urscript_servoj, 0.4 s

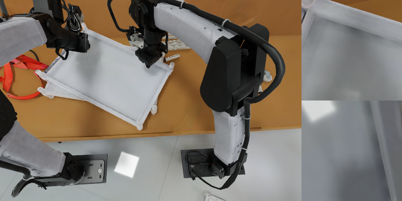R joints 30 127 114 -74 -1 -14, 383 -25 89, 3 5 -100, 69 -72 -1, 13. L joints 1 108 78 -27 7 11, 475 238 101, 54 -11 -83, -20 -98 0, 26. Camera 43 3 567, 36 -5 -93, -5 -100 4
servoj([0.5219, 2.2251, 1.9826, -1.2829, -0.0145, -0.2411]) # right
rq_move(220) # right
servoj([0.0158, 1.8837, 1.3571, -0.4778, 0.1266, 0.1881]) # left
rq_move(183) # left

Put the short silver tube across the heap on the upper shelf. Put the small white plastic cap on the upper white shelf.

servoj([0.5455, 2.1838, 1.8933, -1.2116, -0.0149, -0.2348]) # right
rq_move(255) # right
servoj([0.0284, 1.8601, 1.3001, -0.4317, 0.1704, 0.2225]) # left
rq_move(255) # left
